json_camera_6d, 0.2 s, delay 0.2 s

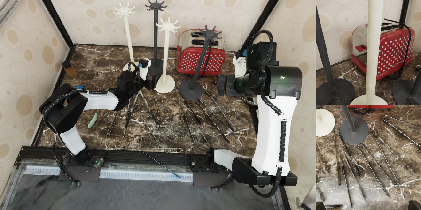R 268 -62 635, -1 -2 100, 100 3 1, 91. L -19 -168 849, 64 -62 46, 77 56 -32, 71. Camera 862, 2 -48 -88
{"right": {"position": [0.268, -0.062, 0.635], "rotation": [0.031, -0.999, -0.017, 0.999, 0.031, 0.007], "gripper": 0.091}, "left": {"position": [-0.019, -0.168, 0.849], "rotation": [0.057, -0.553, -0.831, 0.766, 0.558, -0.319], "gripper": 0.071}}

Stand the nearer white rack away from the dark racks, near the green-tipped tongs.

{"right": {"position": [0.268, -0.062, 0.635], "rotation": [0.031, -0.999, -0.017, 0.999, 0.031, 0.007], "gripper": 0.091}, "left": {"position": [-0.014, -0.167, 0.849], "rotation": [0.029, -0.487, -0.873, 0.747, 0.591, -0.304], "gripper": 0.070}}
